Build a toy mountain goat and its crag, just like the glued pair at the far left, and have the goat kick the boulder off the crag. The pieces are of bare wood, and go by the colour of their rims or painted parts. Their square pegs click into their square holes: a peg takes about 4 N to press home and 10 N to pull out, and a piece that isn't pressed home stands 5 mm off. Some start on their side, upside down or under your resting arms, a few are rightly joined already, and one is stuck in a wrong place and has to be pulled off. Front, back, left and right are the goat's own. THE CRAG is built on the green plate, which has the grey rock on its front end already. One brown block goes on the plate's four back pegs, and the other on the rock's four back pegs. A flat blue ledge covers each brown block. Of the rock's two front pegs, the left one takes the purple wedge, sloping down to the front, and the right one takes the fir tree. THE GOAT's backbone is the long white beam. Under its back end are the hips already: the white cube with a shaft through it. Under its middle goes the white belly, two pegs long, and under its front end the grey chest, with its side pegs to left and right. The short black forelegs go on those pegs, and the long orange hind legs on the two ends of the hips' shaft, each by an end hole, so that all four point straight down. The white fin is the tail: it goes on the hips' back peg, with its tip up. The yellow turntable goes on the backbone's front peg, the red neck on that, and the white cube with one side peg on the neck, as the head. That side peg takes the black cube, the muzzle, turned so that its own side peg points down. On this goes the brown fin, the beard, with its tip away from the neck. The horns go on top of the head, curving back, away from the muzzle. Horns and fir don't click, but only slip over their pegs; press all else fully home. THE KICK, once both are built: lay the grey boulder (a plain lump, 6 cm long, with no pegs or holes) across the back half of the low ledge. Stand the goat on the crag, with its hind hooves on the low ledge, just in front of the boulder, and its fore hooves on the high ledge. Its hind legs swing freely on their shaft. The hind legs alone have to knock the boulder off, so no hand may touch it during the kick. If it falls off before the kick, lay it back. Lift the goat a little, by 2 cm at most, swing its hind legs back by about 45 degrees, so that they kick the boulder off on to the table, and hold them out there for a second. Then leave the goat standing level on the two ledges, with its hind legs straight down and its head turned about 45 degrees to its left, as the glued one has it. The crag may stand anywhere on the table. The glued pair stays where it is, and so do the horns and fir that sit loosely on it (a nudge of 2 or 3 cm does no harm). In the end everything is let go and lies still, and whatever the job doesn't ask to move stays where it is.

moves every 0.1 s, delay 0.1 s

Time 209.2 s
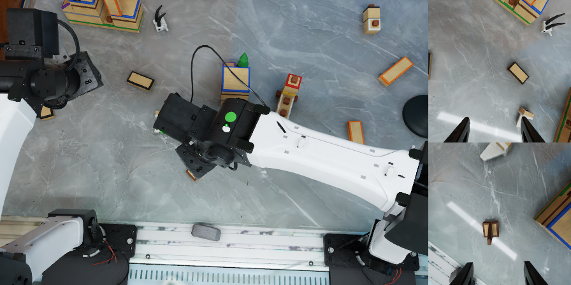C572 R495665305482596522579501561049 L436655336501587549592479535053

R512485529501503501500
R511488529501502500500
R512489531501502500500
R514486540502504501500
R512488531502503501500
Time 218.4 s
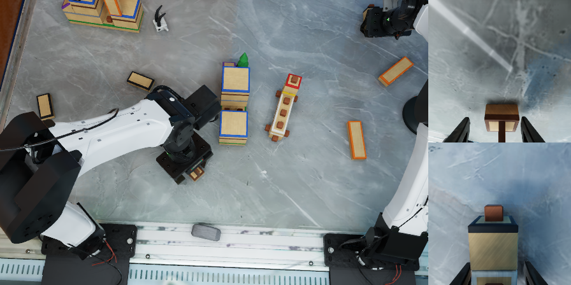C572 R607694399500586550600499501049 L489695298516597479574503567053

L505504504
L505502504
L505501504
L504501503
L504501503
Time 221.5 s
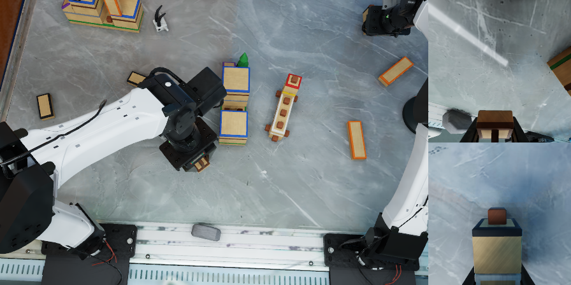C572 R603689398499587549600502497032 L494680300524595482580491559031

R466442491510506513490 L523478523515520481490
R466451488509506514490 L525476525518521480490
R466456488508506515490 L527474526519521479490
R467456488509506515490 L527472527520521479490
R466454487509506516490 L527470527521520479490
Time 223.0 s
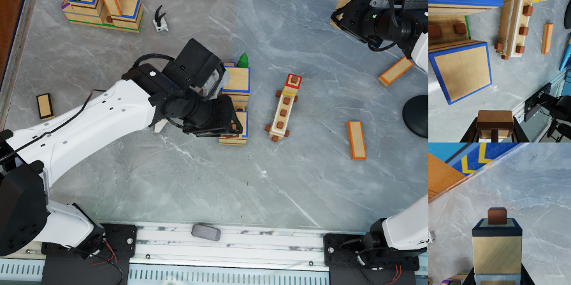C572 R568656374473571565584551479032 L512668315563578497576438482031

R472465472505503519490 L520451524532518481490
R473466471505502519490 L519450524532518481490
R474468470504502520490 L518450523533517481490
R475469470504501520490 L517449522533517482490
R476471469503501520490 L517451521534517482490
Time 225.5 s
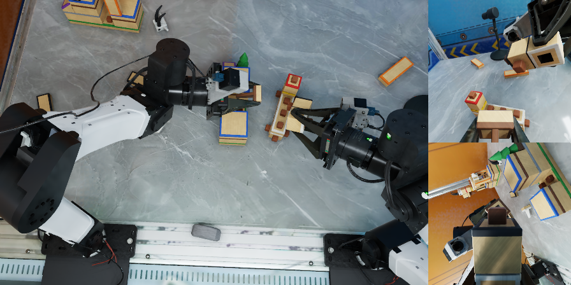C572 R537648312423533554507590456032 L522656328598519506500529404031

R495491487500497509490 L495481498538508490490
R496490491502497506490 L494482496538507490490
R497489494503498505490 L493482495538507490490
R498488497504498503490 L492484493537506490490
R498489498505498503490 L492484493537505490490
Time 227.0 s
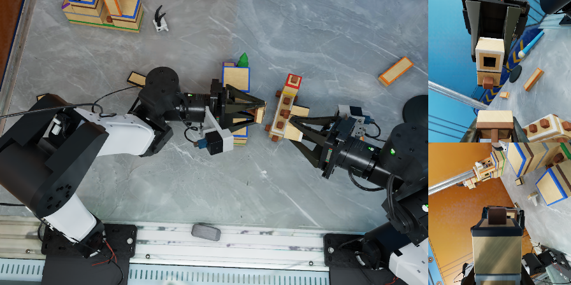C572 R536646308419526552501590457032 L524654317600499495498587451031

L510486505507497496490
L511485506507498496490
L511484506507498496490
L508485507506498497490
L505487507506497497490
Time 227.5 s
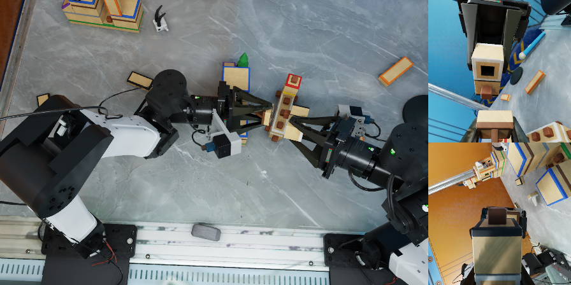C572 R536646308419526552501590457032 L527653316600498495499588452031

L503488507505497497490
L502488506506498497490
L502487506505498497490
L502487505505498497490
L502488505505499497490
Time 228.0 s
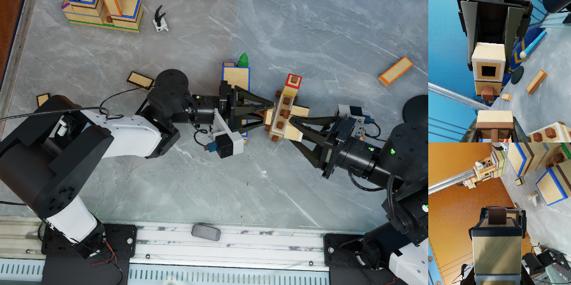C572 R536646308419526552501590457032 L528653317600498496500588453031

L501491503504499497490
L500493501503500498490
L500495500
L500497500
L500497500
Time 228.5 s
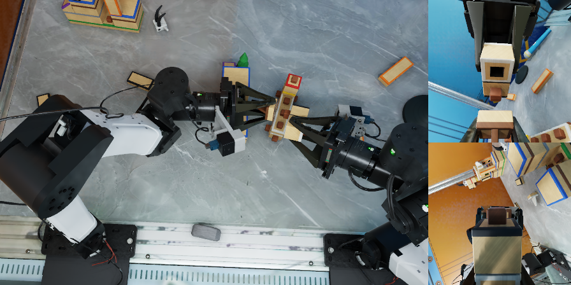C572 R536646308419526552501590457032 L528651318600497497502590456031

L499497500
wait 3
L502499497501501500490
L504498495502502500490
L506498494502502500490
L506499494
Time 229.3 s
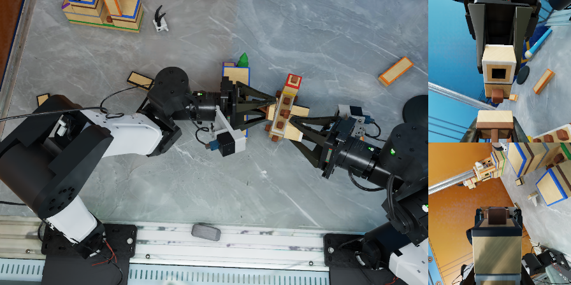C572 R536646308419526552501590457032 L529650317600496496502590458031

L506500496
L507500497
L506501499
L504503500
L502505501
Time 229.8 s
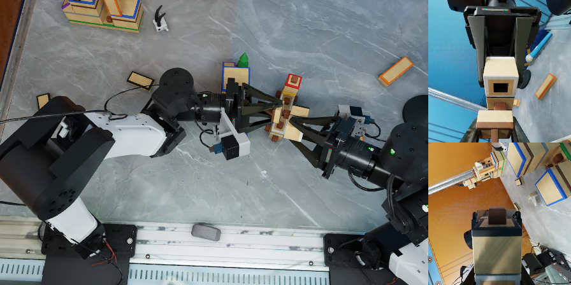C572 R536646308419526552502590457032 L531649316600495494502591459031

L501505501
L501505501
L501505501
L501504500
L500503500
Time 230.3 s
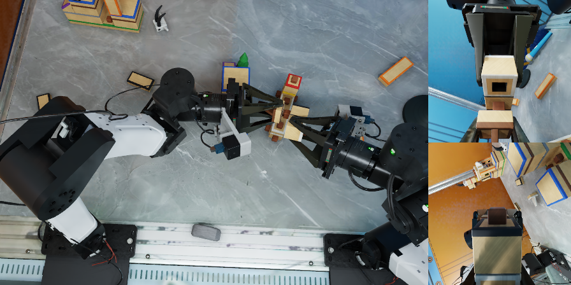C572 R536646308419526552501590457032 L531649316600496495502591458031

L500502500
hold
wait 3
L500501500500501499490
L502500499
L504500498
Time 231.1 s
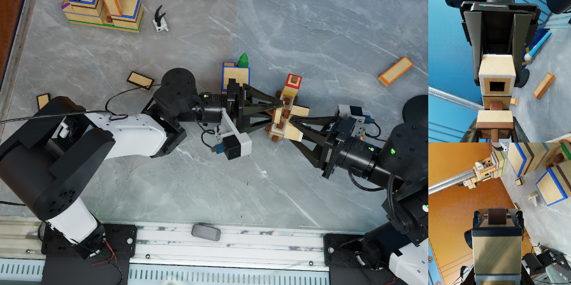C572 R536646308419526552501590457032 L531650316600496495501591458031

L505499498
L506497498
L504498500
L503499500
L502500499
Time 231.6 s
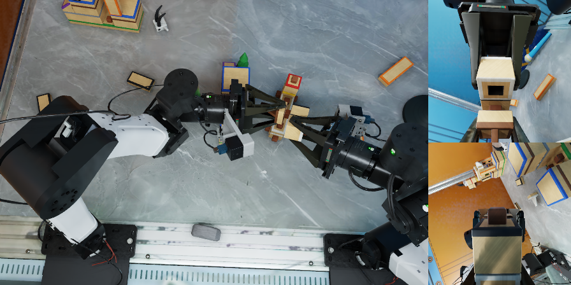C572 R536645308419526552501590457032 L533650315600496494501591458031

hold
hold
R496499496500497501490 L507496491501503498490
R493497492500494502490 L513492484502506497490
R490497488500491502490 L514489478503508497490
R487496484500488503490 L514486473504511496490
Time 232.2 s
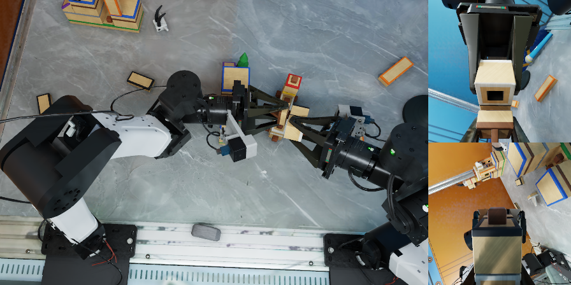C572 R536646308419526552502590457032 L534650315600495494502591458031

R487496484499488503490 L513486473505511496490
R488496485499489503490 L511487475505510497490
R491497490499492502490 L508491483504507498490
R494498494500495502490 L505493489503505498490
R496498496500497501490 L504495493502503499490
R497498497 L503496495502502499490
R498498498500498501490 L501497497
R498499499500499501490 L498498499501501500490
R499499500 L496499500
R500499500500500501490 L494500502501500500490
R501499501500501500490 L493501503501499500490
L493501502
L495501502
L496501501
L496501501
L496501501
L496501501
L496501501
L496501501
L496501501
L496501501
L497501501
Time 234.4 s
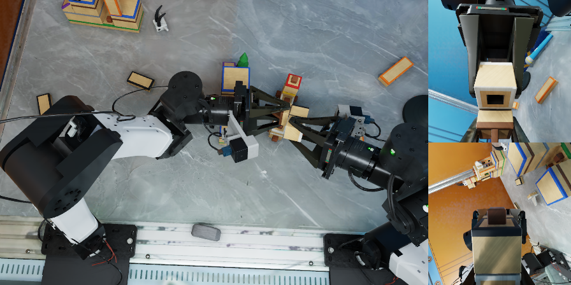C572 R535645308419526552502590457032 L534649314600495494502591458031

L497501501
L498501501
L498501501
L499501502
L499501502
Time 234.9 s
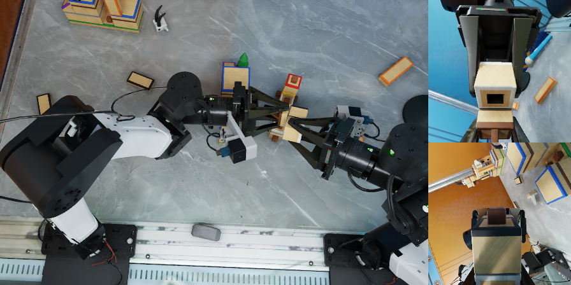C572 R535646307418527551502590457032 L534650314600494493502591459031

L499501501
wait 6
L500500500500500500490
L500500500500500500518
L500500500500500500518
L500500500500500500517
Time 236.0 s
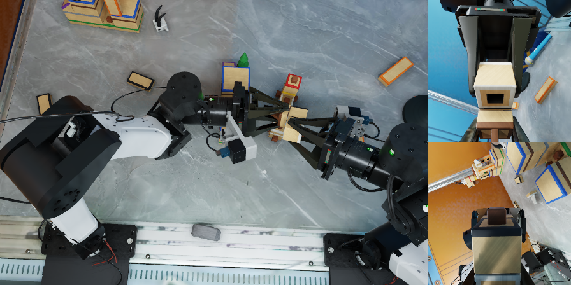C572 R536645308419527552502590457032 L533651316600495495502591459048

L505496495
R498500498 L507495492500503498500
R498500498 L507495493500503498500
R497500497 L496495496
R497500496 L484496500
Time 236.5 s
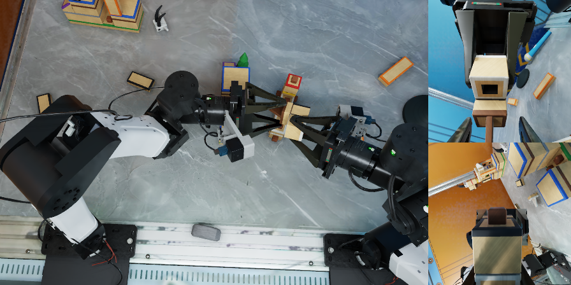C572 R536645308419526553501590457032 L533651315600496495502591459049

R497500497 L469498501
R498500498 L458499500
R498500498 L465497498501502499500
R498500498 L466496498498502500500
R498500498 L464498499494501501500
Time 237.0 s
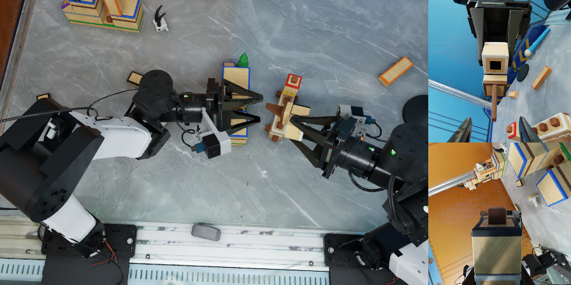C572 R536645308419526553501590457032 L521650317600495497503591458049

R499499498 L466501500492500502500
L480504504486498503500
L494506506480497504500
L501508509474494505500
L502508513472492505500
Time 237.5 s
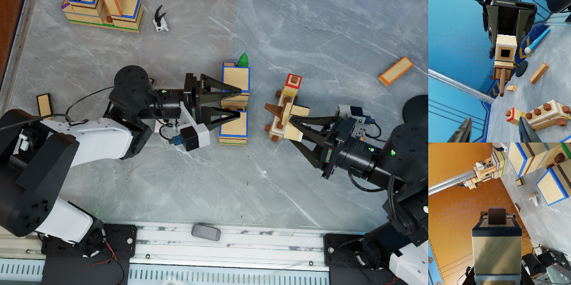C572 R536645308419526553501590457032 L512650320600498502503584446049

L503507516472490505500
L503507518472489505500
L503507518472488505500
L502507517472488505500
R500501503499500498490 L501508515472487505500
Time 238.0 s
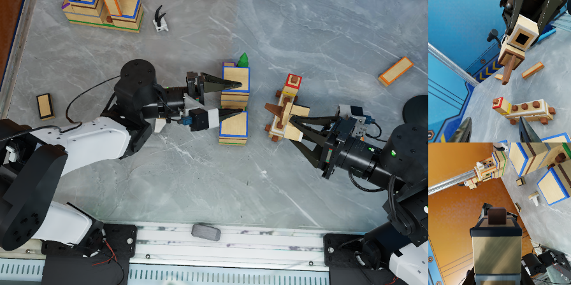C572 R536645308419526553501590457032 L513652325599507514506564423049

R500500505499500497490 L500508514472487505500
R500498516499502490490 L498509513473486506500
R501498525499504484490 L497509513473486506500
R502500532499505478490 L496510511473485506500
R505505535498506475490 L495511509474485506500
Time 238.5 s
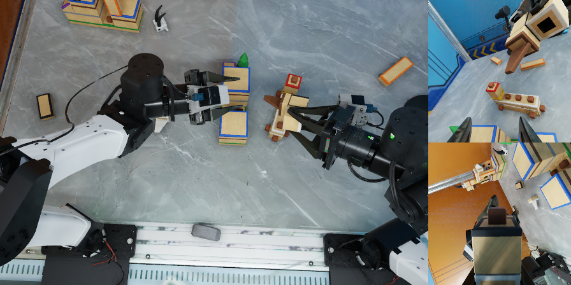C572 R534640314423534553511590458032 L513654329594521526516538409049

R508512534497506472490 L493511507474485506500
R510516533497505470490 L492511507475484506500
R512520530496503469490 L492510506476484506500
R513520528496502469490 L493511504476483506500
R514522526495501469490 L497512504477483506500
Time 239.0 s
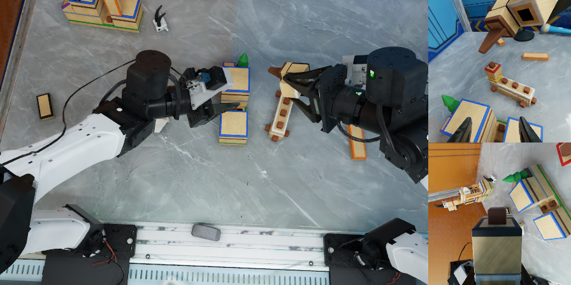C572 R535639329440558555537581455032 L510659330586538534531513406049

R516524524494500469490 L501512504478482506500
R517525521493498469490 L505513504479481507500
R518525519493497469490 L506514504480479508500
R519526517492496469490 L506516503480478509500
R520528515491495469490 L504519503481476510500
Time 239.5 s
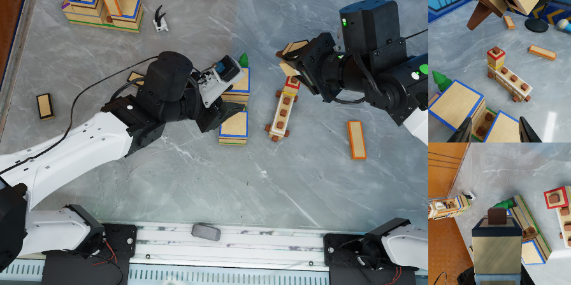C572 R537642340462577551563562454032 L514662329575554539549495413049

R521528513490494469490 L502520502482475510500
R522528512490493469490 L500519501484474511500
R523528510489492469490 L498516499486473511500
R524528508488492469490 L497514498489472511500
R524528506487491470490 L495511496492471511500
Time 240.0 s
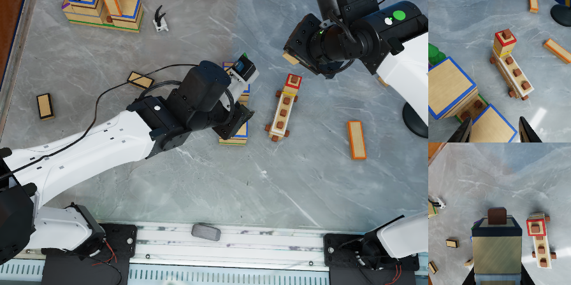C572 R540647349484589542583535458032 L517666326556570545571488431049

R525529504487491470490 L493509496494470512500
R524532500487491473490 L491506496497471511500
R523534497487492476490 L489503498499474510500
R520531494489494480490 L487503500501478509500
R516527493491497485490 L488502502501483507500
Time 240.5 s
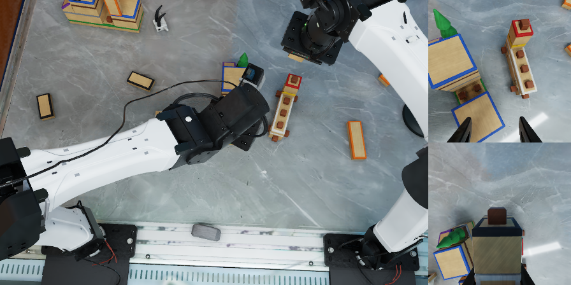C572 R545655353503595531594508466032 L518667322534577554588493453049

R512523492494499490490 L490502504502487506500
R510522492495500492490 L492502504502490505500
R510524492495501493490 L495501503502492504500
R509524492495501494490 L497500502502493504500
R509523493496502495490 L498500502502494504500
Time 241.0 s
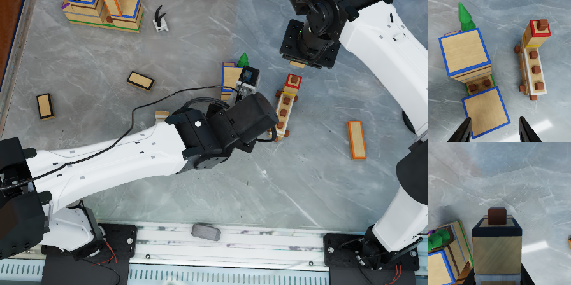C572 R546659352507595529595502468032 L515666321526577559593497463049

R508522494496502495490 L498500503502495504500
R508518494496502495490 L498501503502496503500
R508514494497502496490 L498502504501497503500
R508513494497502496490 L499502504501497503500
R509513493496502495490 L499502504501498503500
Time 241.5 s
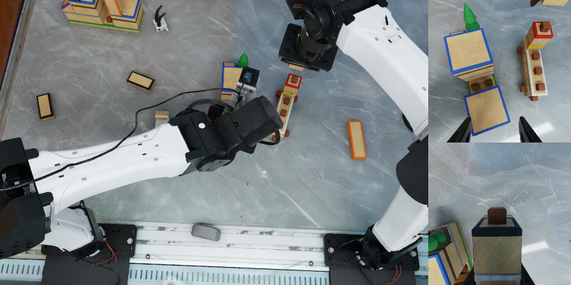C572 R546661352507595529595502468032 L515666321523577560594499466049

R509512493496502495490 L499502503501498502500
R509512493496502495490
R508512493496502496490
R506509494497501497490
R504505496498501498490
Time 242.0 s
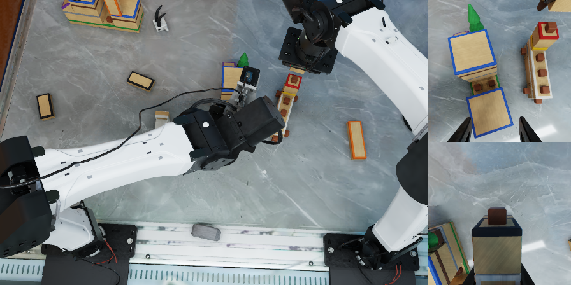C572 R547664351510596527595499468032 L515666322520576561595501468049

R502503497
R501502499
hold
hold
hold
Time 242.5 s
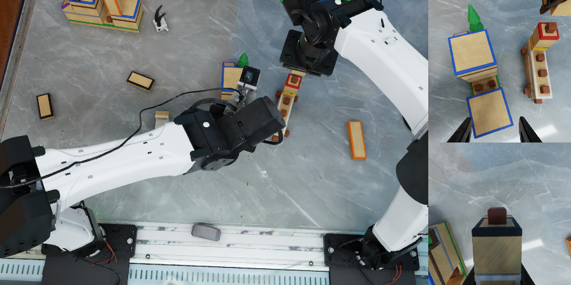C572 R548664351512596526594498467032 L515666322520576561595501468049

R499503497
R497504495499499501490
R496505494
R494503495500499503490
R494500497501500503490
R494499499502500504490
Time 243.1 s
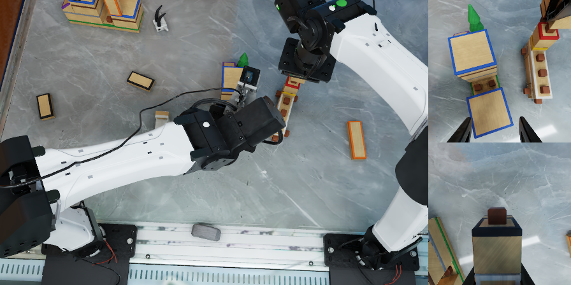C572 R548668347513597522594494468032 L515666322520576561595501468049

R494499501503500504490
R494497501503500504490
R495497501502499504490
R495497501502499503490
R495497501501499503490
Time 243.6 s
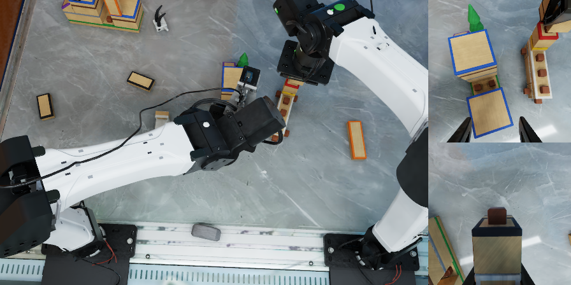C572 R547668347512596524594496467032 L515666322520576561595501468049

R496497501501499503490
R496497501501499503490
R496497501501499503490
R496497500501500503490
R497497500
R499498500
R499498500
R500498500
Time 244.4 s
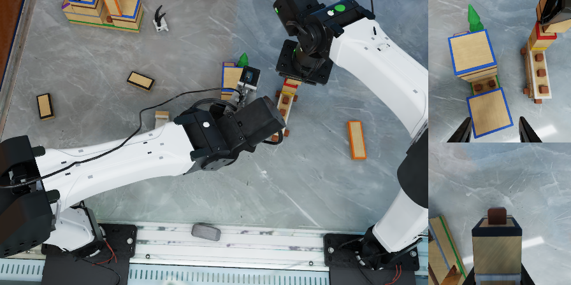C572 R546668348510596524595498468032 L515666322520576561595501468049

R501498500
R501498499
R501498500
R501497500
R501497500
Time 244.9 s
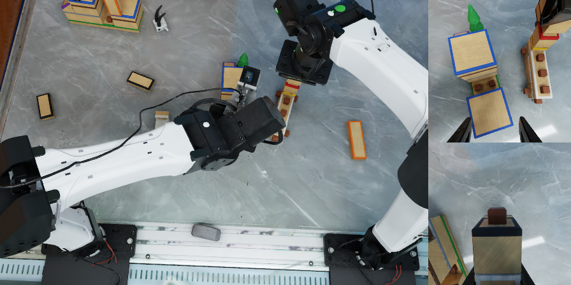C572 R546668348510597524595499468032 L515666322520576561595501468049

R501498500
R501498500
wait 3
R502499501
R504498502
R503499502
R501500501
R500502500
R499503500
R499505499
R500506499
R501506499
R501504500
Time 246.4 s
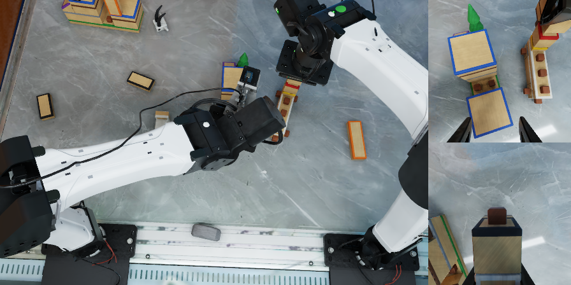C572 R546669347510596524595499468032 L515666322520576561595501468049

R501503500
R501503500
R501503500
R500503500
R500502500
hold
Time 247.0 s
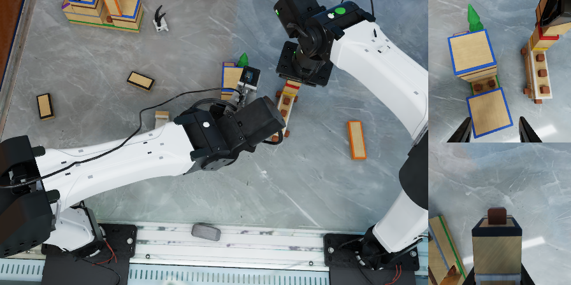C572 R546669347510596525595499467032 L515666322520576561595501468049

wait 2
R501511496497500499490
R503522491494500498490
R504527487491500497490
R505530482488500496490
R504526484489500497490
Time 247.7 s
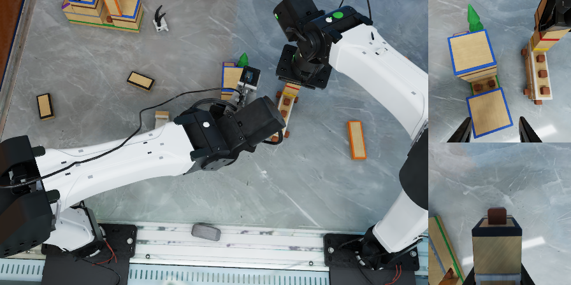C572 R546671347510596525595499467032 L515666322520576561595501468049

R504526484489500497490
R503516491493500498490
R501507498498500499490
R500501501499500500490
R499494503501500500490
R499496502
R499497501
R500497502
R500497502
R500497502
R499497502
R499497502
R499497502
R500497502
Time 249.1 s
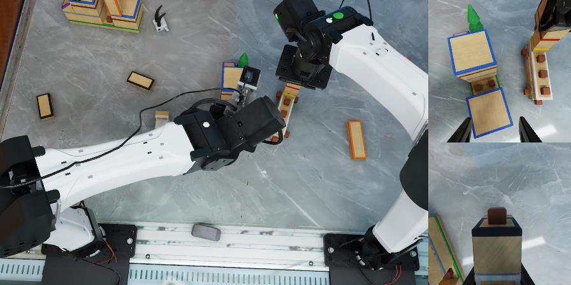C572 R547671347510596524595498467032 L515666322520576561595501468049

R499498503
R499499502
hold
hold
hold
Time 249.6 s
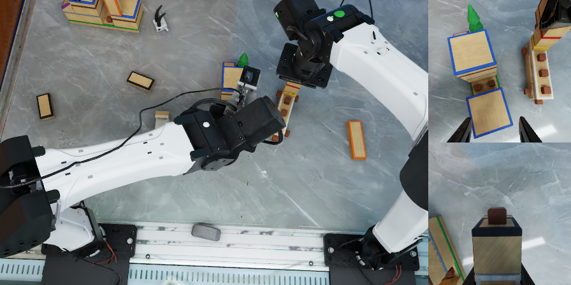C572 R547670347510596525594498467032 L515666322520576561595501468049

R502511494496500499490
R503520488492500498490
R504523486491500497490
R505522486491492497490
R506519488492485498490
R505520487492478498490
R504520486492474499490
R505520486491472500490
